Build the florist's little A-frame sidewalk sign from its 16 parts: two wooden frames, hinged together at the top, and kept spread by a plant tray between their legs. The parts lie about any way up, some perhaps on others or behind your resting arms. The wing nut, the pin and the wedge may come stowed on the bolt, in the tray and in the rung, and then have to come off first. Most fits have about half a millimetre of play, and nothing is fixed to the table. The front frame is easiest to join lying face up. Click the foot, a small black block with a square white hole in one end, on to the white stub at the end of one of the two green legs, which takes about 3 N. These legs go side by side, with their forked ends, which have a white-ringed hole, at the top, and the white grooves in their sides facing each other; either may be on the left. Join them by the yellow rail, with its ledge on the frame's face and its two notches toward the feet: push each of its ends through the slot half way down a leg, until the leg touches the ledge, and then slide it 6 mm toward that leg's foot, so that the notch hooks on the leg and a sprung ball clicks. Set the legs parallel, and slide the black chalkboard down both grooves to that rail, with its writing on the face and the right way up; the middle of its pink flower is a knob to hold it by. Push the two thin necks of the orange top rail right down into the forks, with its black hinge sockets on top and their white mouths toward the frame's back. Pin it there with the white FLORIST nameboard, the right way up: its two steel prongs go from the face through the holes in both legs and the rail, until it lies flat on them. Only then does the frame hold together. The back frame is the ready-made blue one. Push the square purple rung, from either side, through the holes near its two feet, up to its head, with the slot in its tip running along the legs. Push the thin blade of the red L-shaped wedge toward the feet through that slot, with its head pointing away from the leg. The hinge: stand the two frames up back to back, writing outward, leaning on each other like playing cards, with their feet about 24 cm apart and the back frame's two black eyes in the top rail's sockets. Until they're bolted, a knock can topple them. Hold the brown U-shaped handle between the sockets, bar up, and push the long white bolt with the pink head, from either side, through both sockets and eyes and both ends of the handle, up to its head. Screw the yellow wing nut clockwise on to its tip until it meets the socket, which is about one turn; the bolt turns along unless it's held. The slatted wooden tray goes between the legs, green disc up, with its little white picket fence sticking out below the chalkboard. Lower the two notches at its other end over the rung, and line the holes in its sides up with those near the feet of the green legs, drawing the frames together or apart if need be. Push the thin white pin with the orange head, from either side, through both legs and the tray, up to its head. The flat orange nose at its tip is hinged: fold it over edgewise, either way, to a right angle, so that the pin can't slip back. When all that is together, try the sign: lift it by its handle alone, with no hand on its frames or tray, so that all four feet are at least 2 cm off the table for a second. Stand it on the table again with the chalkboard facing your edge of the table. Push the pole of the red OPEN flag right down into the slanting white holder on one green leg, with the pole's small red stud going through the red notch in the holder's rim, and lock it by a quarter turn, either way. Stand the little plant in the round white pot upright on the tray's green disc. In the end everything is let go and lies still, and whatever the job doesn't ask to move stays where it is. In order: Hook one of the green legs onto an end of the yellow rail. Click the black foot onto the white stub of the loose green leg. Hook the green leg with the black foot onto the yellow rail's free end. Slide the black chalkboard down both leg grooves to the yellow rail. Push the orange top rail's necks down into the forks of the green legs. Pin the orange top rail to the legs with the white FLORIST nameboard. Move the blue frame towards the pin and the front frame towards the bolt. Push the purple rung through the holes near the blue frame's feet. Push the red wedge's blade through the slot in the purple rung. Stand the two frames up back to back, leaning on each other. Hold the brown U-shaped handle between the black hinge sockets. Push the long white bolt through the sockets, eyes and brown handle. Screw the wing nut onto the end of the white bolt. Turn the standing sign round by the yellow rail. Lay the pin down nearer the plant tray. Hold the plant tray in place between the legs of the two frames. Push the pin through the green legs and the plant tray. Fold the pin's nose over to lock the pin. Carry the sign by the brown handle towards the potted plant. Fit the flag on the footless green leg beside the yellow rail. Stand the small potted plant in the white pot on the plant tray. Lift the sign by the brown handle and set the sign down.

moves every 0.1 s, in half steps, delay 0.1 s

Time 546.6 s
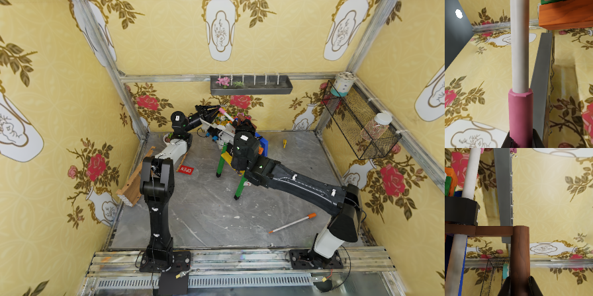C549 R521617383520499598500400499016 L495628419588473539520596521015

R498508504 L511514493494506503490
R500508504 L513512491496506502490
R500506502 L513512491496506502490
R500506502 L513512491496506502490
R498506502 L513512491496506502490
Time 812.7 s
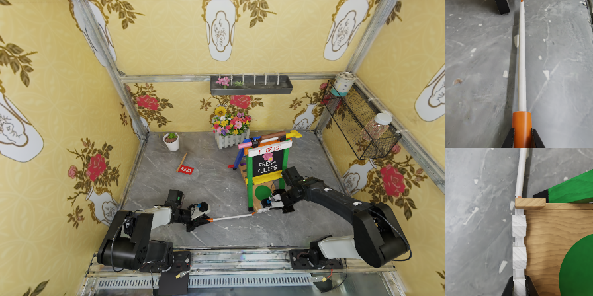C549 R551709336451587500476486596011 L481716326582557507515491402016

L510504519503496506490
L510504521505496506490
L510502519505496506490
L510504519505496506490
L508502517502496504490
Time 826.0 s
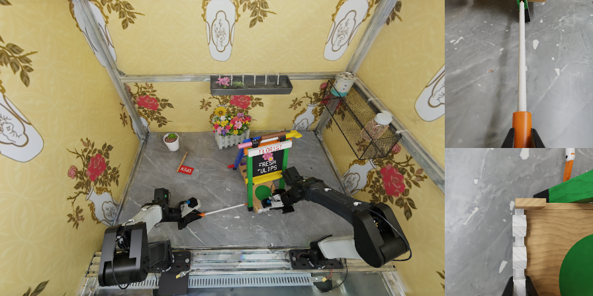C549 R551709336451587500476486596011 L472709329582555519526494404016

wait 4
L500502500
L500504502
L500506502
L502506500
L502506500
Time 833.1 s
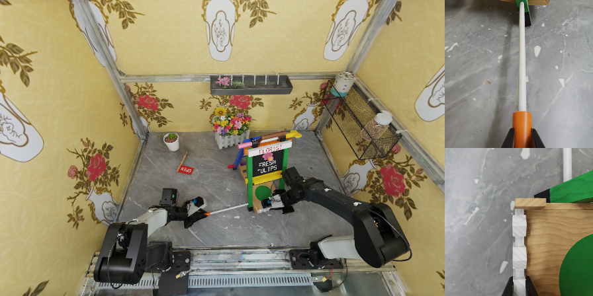C549 R551709336451587500476486596010 L478711330582554518526493404016

L502504502
L502506502
L504506504
L504506504
L504506504
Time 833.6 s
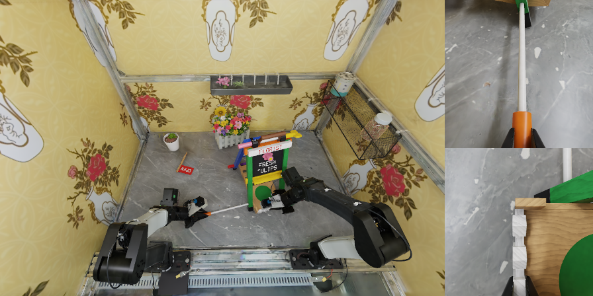C549 R551709336451587500476486596010 L479711330582554518526493404016

L504506502
L504506502
L502506502
L500504502
L498504500
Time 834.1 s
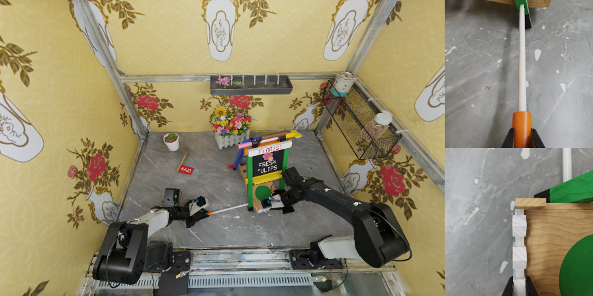C549 R551709336451587500476486596010 L480711331582554518526493404016

L498504500
L498506500
L498504500
L498504500
L498504500
L498504500
L498504500
L498504500
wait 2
L500504500
L500504502
L502504502
L504502502
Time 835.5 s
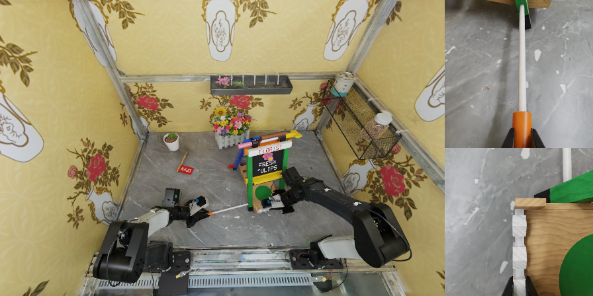C549 R551709336451587500476486596010 L480711331582554518526493404016

L504502502
L504502502
L504502502
L506502501
L506502501
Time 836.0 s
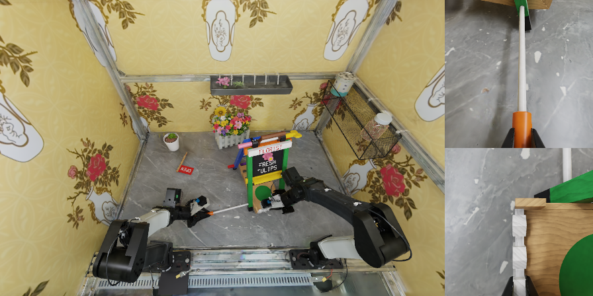C549 R551709336451587500476486596010 L481711331582554518526493404016

L506502501
L504502502
L504502502
L506502501
L506502503
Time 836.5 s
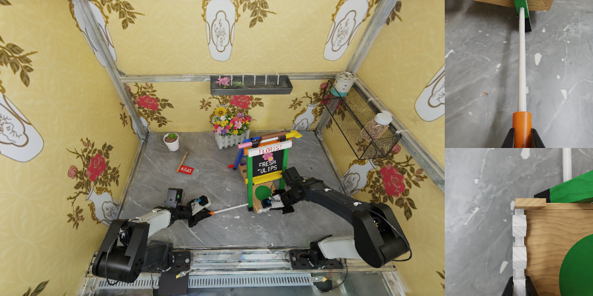C549 R551709336451587500476486596010 L483711331582554518526492404016

L508502503
L508502503
L508502503
L506504503
L506504503
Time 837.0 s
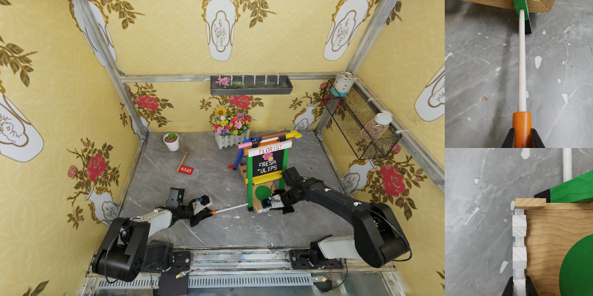C549 R551709336451587500476486596010 L484711332582554518526493404016

L508502503
L508502503
L508502503
L508502503
L508504503
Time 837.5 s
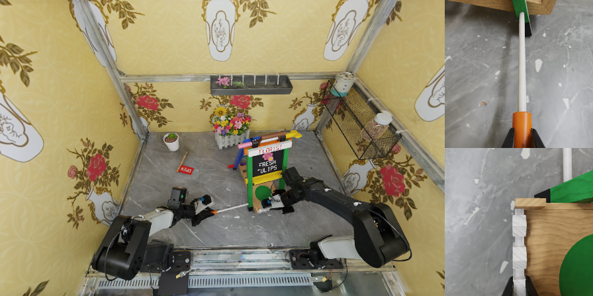C549 R551709336451587500476486596010 L486711332582554518525493404016

L504504502
hold
hold
hold
L500502502
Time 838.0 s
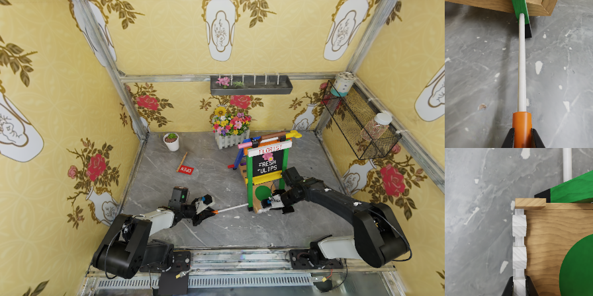C549 R551709336451587500476486596010 L487711333582554518525493404016

L502502502
L504502502
L506502503
L508504503
L510502503
L512502505
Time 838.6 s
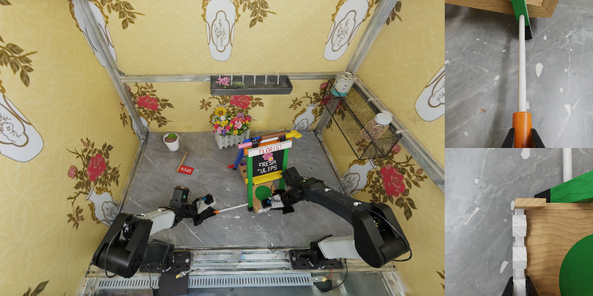C549 R551709336451587500476486596010 L488712333582554518525493404016

L514502505
L514502505
L517502507
L517500507
L517500507
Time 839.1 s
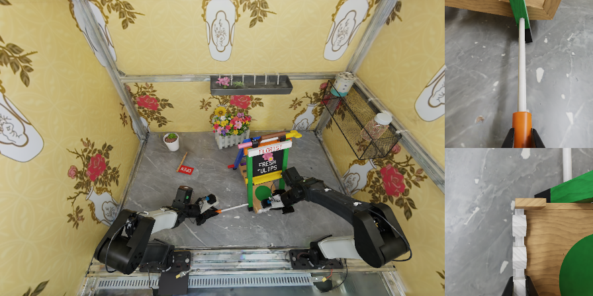C549 R551709336452587500476486596010 L491712333582554518526493404016

L517498507
L519498508
L519498508
L519496508
L519496508
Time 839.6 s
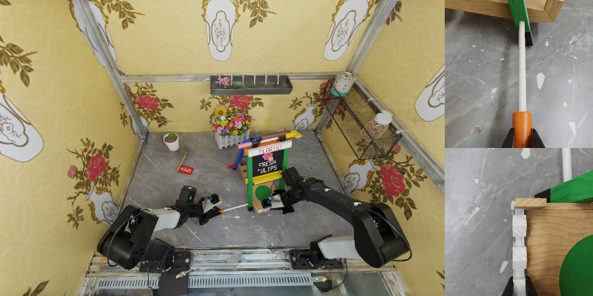C549 R551709336452587500476486596010 L494713334582555518526493404016

L521496508
L521496510
L521494510
L521494510
L525492512
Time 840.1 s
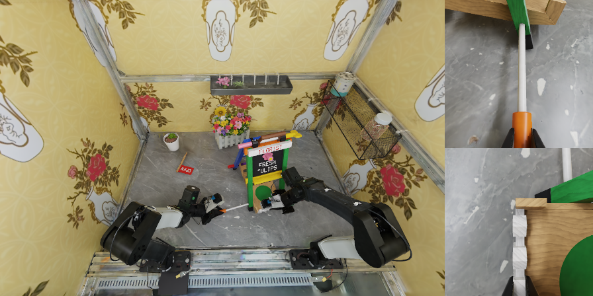C549 R551709336452588501476486596010 L496713334581555518527492404016

L527490512
R496498498 L531488513
R494498497 L533486515
R492498497494500505500 L535486515
R490498495494500505500 L537484515
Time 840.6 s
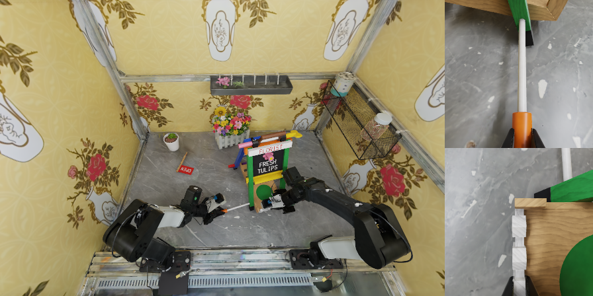C549 R553709337454589503476485596010 L498714335580557518527492404016

R487498493493500507500 L540482517501502494490
R485500491493498509500 L542482516501502494490
R481498490493498509500 L544482516503502494490
R479498488491498511500 L542480516503502494490
R475498486491496513500 L541480514503502494490
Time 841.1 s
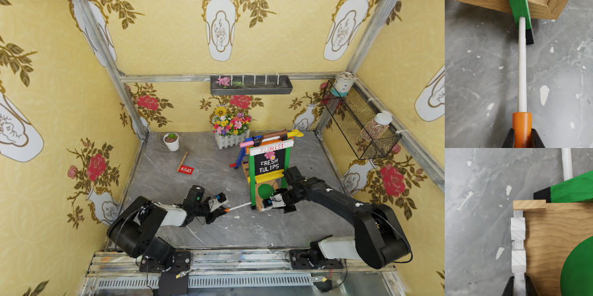C549 R554710338457590504476484596011 L500715336580558519528492404016

R473498484489496513500 L539480515503504494490
R473498484489496515500 L537480515503504494490
R470498483489496515500 L537478515503504494490
R470498481489496515500 L535478515503504494490
R468498481489496517500 L535478513505504494490
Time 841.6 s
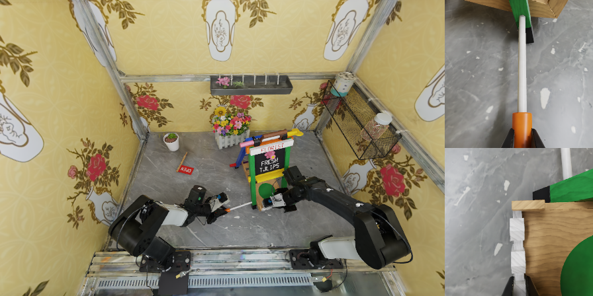C549 R555710339458591505476484596011 L501715336579558519529492405015

R468498481489496517500 L533478513505504492490
R468498481487496517500 L533478513505504492490
R468498481487496517500 L533478513505504492490
R468498479487496517500 L533478513505504492490
R466498481487496517500 L533476513505504492490
R466498479487496517500 L531478513505504492490
R466498479487496517500 L531476513505504492490
R466498479487496517500 L531476513505504492490
R466498479487496517500 L531478513505504492490
R466498479487496517500 L531478513505504494490
R466498479487496517500 L500500500500500500490
R466498479487496517500
R466498479487496517500 L492500497
R468498479487496517500 L492500497
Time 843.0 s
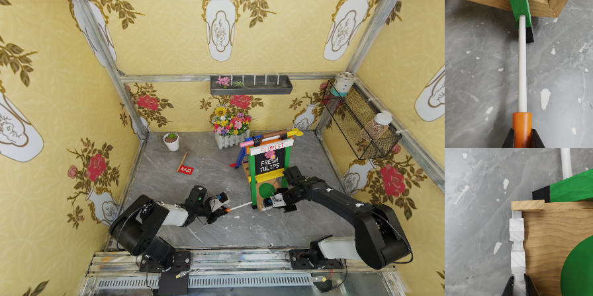C549 R555710339459591506476483596011 L501715336579558519529492405015

R468498479487496517500 L494500497
R468498481487496517500 L495500494
R468498481487496517500 L495500494
R470498481487496517500 L495500494
R472498482489496515500 L497500494498502498509
R477498486491496513500 L498500496
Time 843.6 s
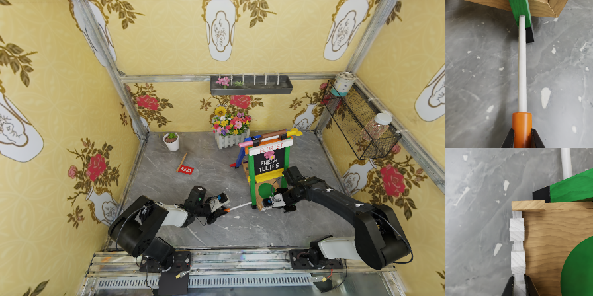C549 R555709339459591506477483596011 L501715336579558520529493405015

R481500488493496511500 L498498496
R485500491495498508500 L498496496
R489500493495498506500 L500494496
R492500495496498504500 L500492496
R496500496 L500492496
